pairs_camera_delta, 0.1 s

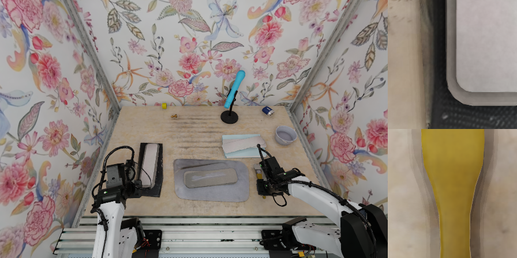R 323 283 850, 2 43 90, 100 2 -3, 17. L -257 250 794, 0 17 98, 100 -2 1, 39. Camera 863, -1 -64 -77

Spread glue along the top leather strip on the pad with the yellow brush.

R: position x=-1 y=+3 z=+7 rotation rx=-0.1 ry=+0.0 rz=+0.0 grip=-4 | L: position x=+0 y=+0 z=+0 grip=-1
